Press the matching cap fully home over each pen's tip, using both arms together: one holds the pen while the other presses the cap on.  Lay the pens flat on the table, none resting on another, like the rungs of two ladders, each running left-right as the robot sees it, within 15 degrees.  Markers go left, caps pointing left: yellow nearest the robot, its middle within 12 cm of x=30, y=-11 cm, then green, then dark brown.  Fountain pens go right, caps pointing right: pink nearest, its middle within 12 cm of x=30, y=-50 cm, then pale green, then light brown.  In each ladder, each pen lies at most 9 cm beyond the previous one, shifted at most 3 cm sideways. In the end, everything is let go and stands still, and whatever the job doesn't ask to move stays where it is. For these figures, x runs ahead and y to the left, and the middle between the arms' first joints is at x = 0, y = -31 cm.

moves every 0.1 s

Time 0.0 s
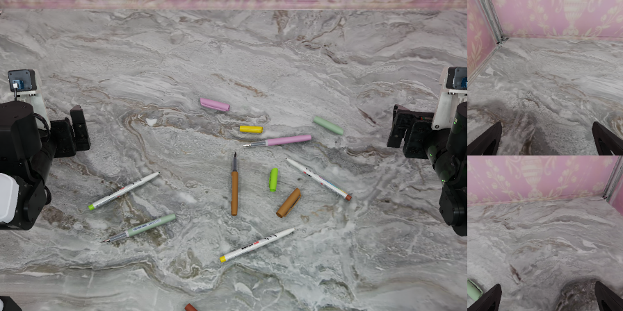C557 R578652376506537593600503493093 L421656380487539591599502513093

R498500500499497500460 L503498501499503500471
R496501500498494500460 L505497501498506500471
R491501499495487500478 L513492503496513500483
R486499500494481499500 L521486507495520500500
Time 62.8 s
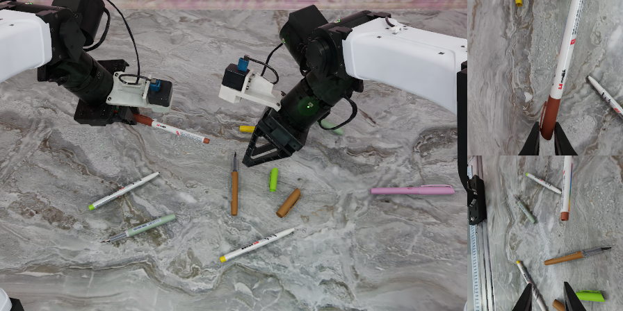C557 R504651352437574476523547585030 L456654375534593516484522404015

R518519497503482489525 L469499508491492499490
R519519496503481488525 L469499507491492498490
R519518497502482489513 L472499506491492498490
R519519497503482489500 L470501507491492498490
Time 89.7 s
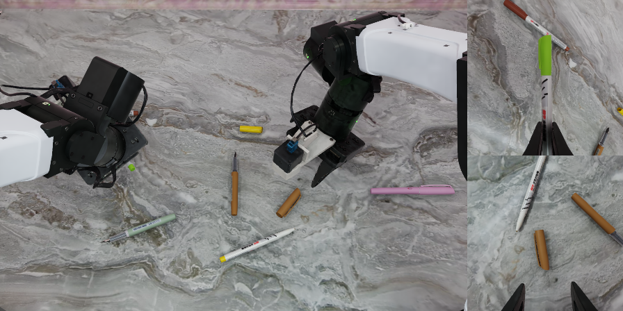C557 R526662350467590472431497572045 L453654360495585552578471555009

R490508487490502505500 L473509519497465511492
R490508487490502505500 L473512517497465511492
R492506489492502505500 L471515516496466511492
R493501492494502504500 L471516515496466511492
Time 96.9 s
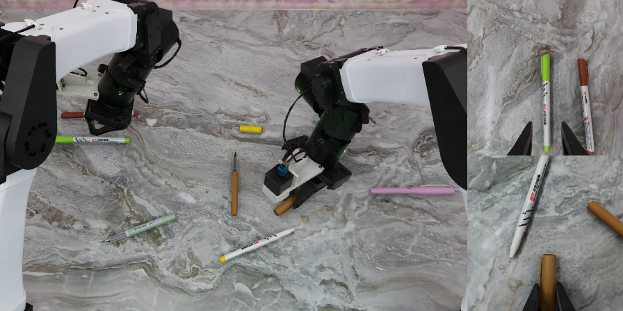C557 R522674344462586465433500575017 L439662376449586501502500600029

R499492501501499500484
R500477501501499500484 L503491498500504500506
R500462502 L507481496500507500506
R502451507502500501490 L517475491500515500500
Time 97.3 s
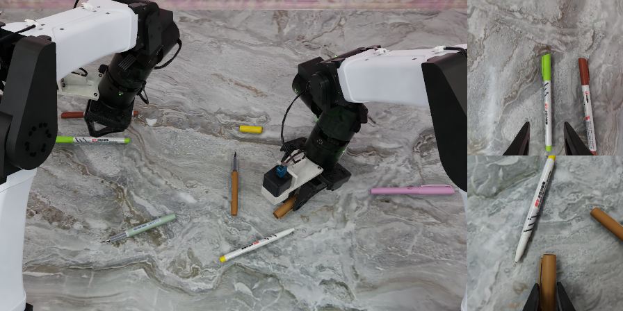C557 R522672343463585464433502574017 L440662376449586500504502600034

R501443513505501503490 L526468487501522499500
R503447519506503504490 L535471482502525499500
R506454522506504505490 L537480480502526500500
R506463521505504505490 L529491485502520500500
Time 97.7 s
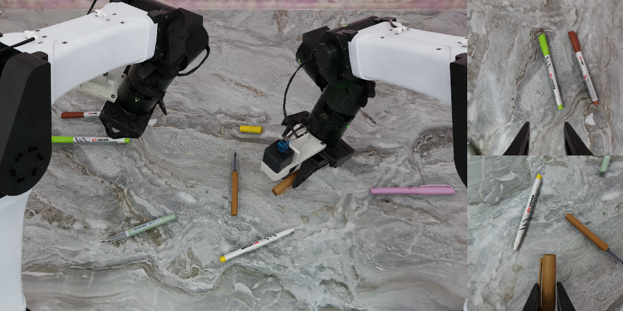C557 R521661348460586469434496575017 L452655369452587512528502596034

R507472525506504506490 L528496486502520501500
R505477529507503507490 L530495487503520500500
R503480528507503507490 L526492490504518500500
R502486530508503508490 L530491489504519499500
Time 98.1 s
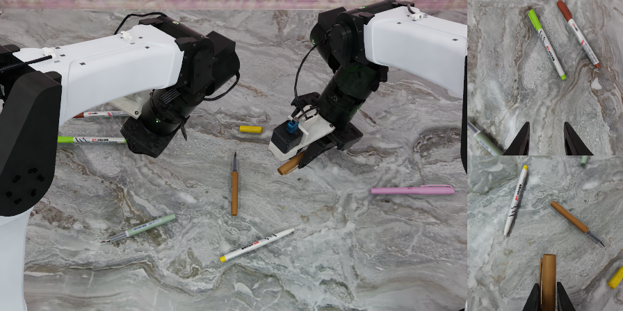C557 R524657354457587475437491577017 L461656363455587519546504589034

R500494529508503508490 L532492488504521499500
R499498527508503508490 L527493489504518499500
R499500530509504509490 L530492488504521499500
R499502532510504510490 L533492488505523499500
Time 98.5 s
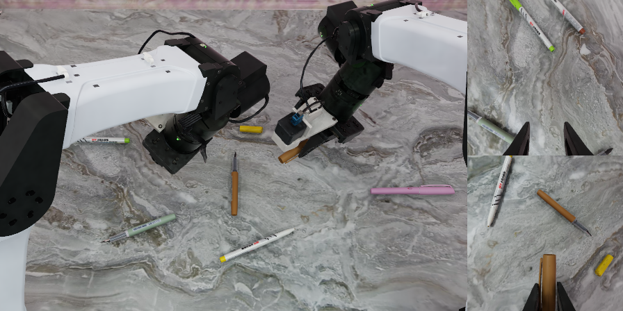C557 R524658360452586482440483578017 L472656358460587527563504578034

R500501525507503509490 L523492492505518499500
R500502526508504509490 L524494492505520499500
R499501527509504509490 L525495493505522499500
R500500531511505510490 L526500492504525499500
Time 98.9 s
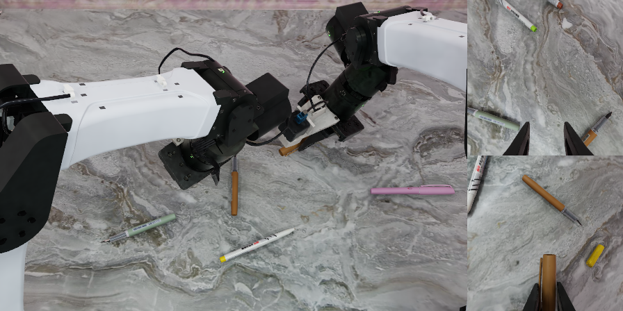C557 R525662365448585489444476579017 L480657353467588534577505563034

R500498534512505510490 L529503493505528498500
R500496531510505509490 L528506494505529497500
R499494527508504508490 L527506497505529497500
R499492520506503507490 L528504499505529496500
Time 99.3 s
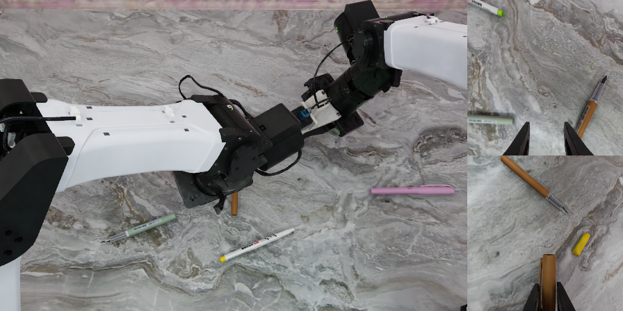C557 R526663371444583497447467578017 L486662348476588541592506540034

R499492515504503506490 L528503500505528495500
R499492511503502505490 L523500500504522494500
R500492510502502504490 L522497501504520494500
R500491509502502504490 L522495501504517494500
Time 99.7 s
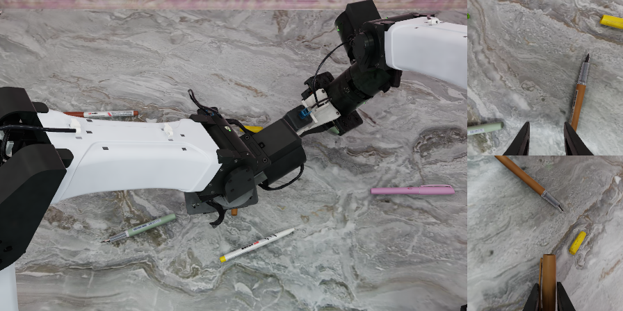C557 R525663372443582499448465578017 L491665346485588545598507519034

R500491509501502504490 L520495500504516494500
R500492508502502504490 L519495499503515494500
R499493507502501503490 L515494500503512494500
R498494506 L516492501504511494500
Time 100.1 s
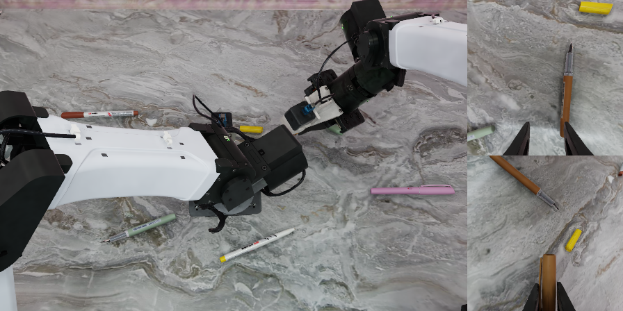C557 R526662374440580500451463579017 L494666345491588546600506507034

R498495504 L516492500504510494500
R499496503 L516492499504510494500
R500497502 L513491500503507494500
L510490502503505494500
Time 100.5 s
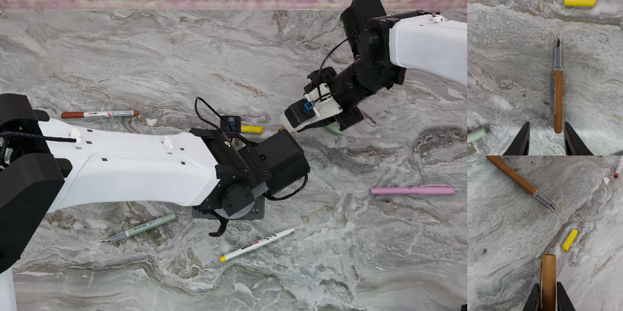C557 R525661374440580501451462578017 L496667344495589546600506500034

L509490503504503494500
L508490503504502494500
L508490503504502494500
L508490503504502494500
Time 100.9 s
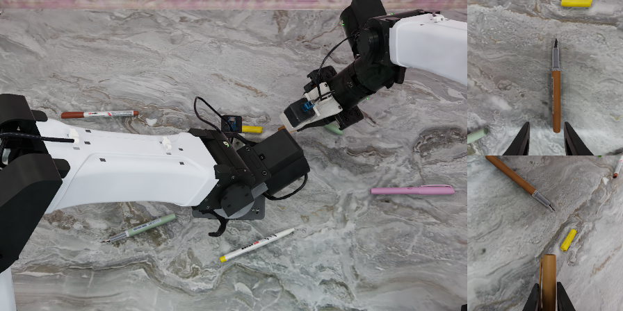C557 R525661375440580501451462578017 L496666344496588547600505499034

L507491503503501495500
L505494502502501496500
L503499501
hold
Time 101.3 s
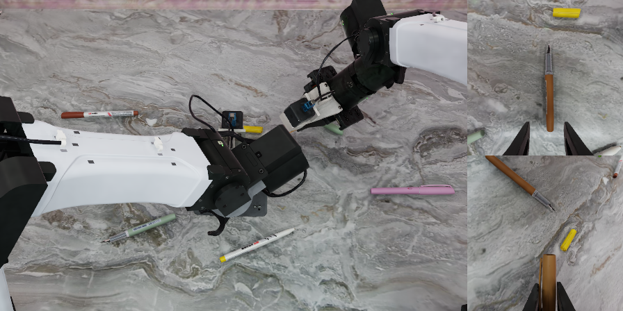C557 R525661375440580501451462578017 L498664344501587549600501498034

hold
hold
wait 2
L500507503500500501491
L501514506500499501491
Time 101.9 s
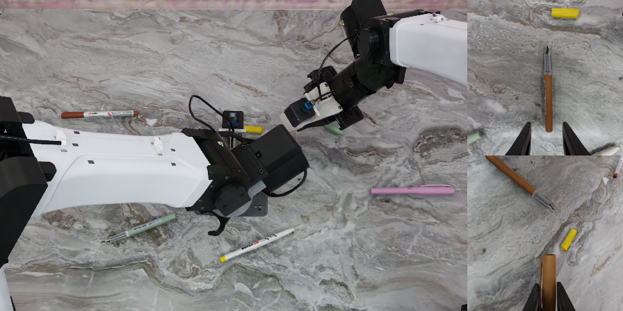C557 R525661375440580501451462578017 L498664345502587549600500497029

L502522510500499501494
L501531511
L500533509
L498530508
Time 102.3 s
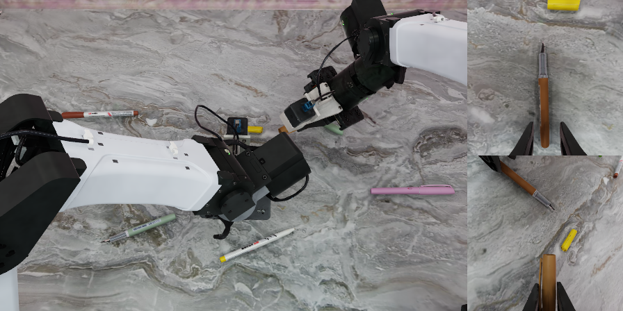C557 R525661374440580501451462578017 L500670346501587549600500497026

L499520506
L499513505
L499509504
L497509503
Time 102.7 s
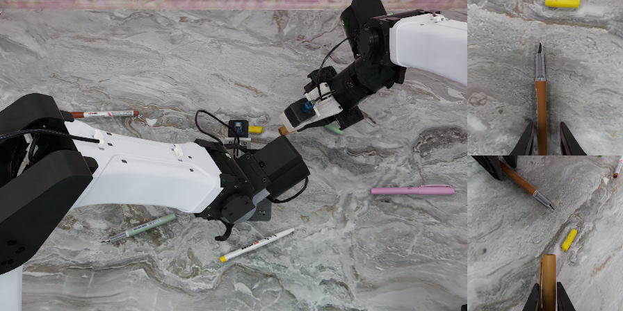C557 R525661374440580501451462578017 L500672347502587550600499497026

L496509502
L496510502
L496509502
L497505501
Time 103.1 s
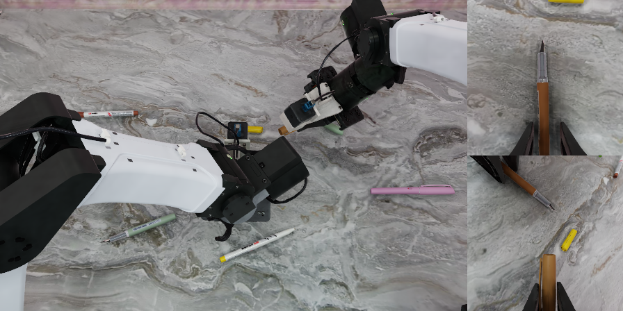C557 R525661374440580501451462578017 L500674347501587549600500497026

L498502501500500500475
L499502500500500501475
L499497499499500501491
L499492499499500501491
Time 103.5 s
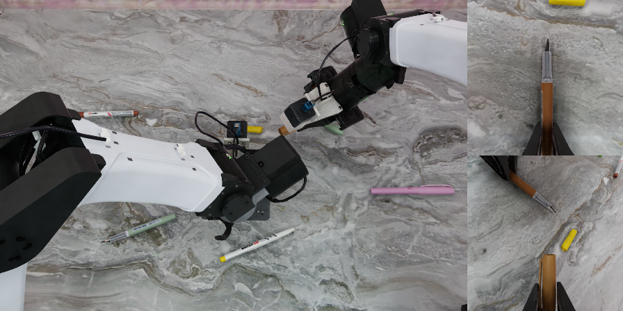C557 R525661374440580501451462578017 L500674348501587549600500497011

R497494499500499500490 L499477499499500501491
R494489498500498500490 L499462499
R494490498 L501463500
R486497492500495500490 L502460501502502495491
